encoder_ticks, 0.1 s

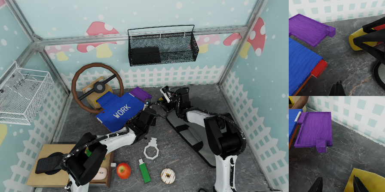R joints 13 121 76 18 -25 -12, 541 -102 105, 68 60 -42, 66 -75 -1, 37. L joints -45 116 75 8 -25 -16, 447 -21 113, 84 -21 -50, -24 -97 0, 0. Camera -50 1 861, 64 0 -77, -4 -100 -3
2200,3429,2908,2255,1759,1910,37,1541,3372,2896,2143,1762,1869,0

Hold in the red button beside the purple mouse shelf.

2211,3440,2905,2318,1713,1911,38,1541,3375,2896,2149,1759,1871,0
